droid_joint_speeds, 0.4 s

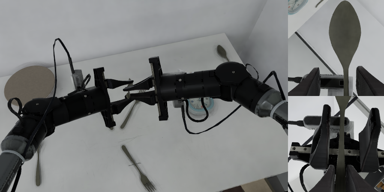R joints 20 87 -63 85 49 29, 319 -2 289, 30 91 -29, -69 0 -72, 10. L joints -19 95 -65 -89 50 -27, 351 -2 248, 29 -90 -32, 73 -1 68, 35. Camera 13 44 770, 51 -13 -85, -25 -97 0

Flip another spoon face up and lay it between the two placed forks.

[0.00, 0.00, 0.00, 0.00, 0.00, 0.00, 1.00, -0.02, -0.02, 0.02, 0.00, -0.05, -0.02, 1.00]
